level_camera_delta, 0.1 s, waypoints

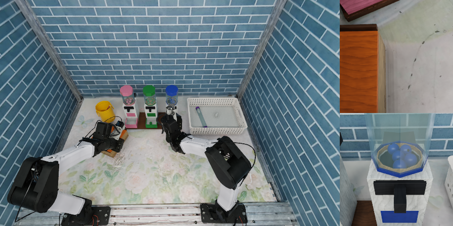R 11 705 567, 0 30 95, 100 -1 0, 46. L -270 808 458, 23 82 53, 92 0 -40, 0. Camera 867, 0 77 64, 100 0 0

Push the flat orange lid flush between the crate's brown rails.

R499502499499500500501 L501499500501500499501
